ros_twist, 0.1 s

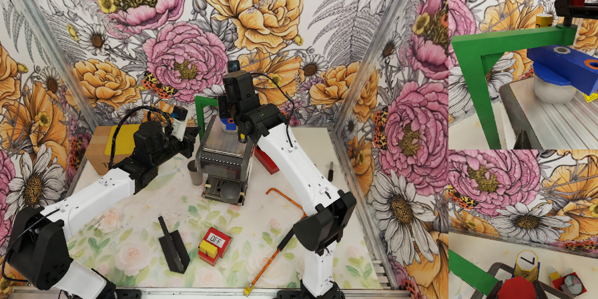R 476 -66 399, 89 15 -42, 17 -99 0, 26. L 423 43 315, 77 -61 -18, -62 -78 0, 0. Camera -124 -52 883, 64 1 -77, 1 -100 -1

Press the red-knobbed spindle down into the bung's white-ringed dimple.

right_twist: {linear: {x: -0.002, y: -0.007, z: -0.014}, angular: {x: 0.00, y: 0.00, z: 0.00}}
right_gripper: {position: 0.017}
left_twist: {linear: {x: 0.000, y: 0.000, z: 0.000}, angular: {x: 0.00, y: 0.00, z: 0.00}}
left_gripper: {position: 0.000}
